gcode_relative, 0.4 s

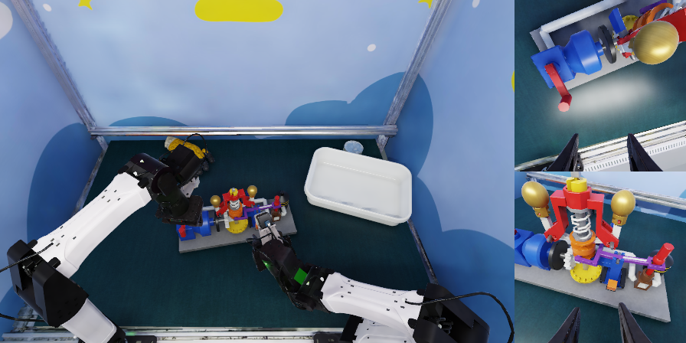R 257 -73 141, 83 35 -43, 40 -91 3, 34. L 267 113 200, 10 -17 -98, -20 -97 15, 46. Camera -125 -58 883, 64 -1 -77, -1 -100 0

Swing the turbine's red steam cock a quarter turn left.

T1 G91 G1 X21.4 Y3.8 Z-46.4 A0.0 B-0.6 C-6.6 S34.1
T2 G91 G1 X-9.7 Y9.5 Z-6.3 A3.1 B-8.2 C6.5 S46.3
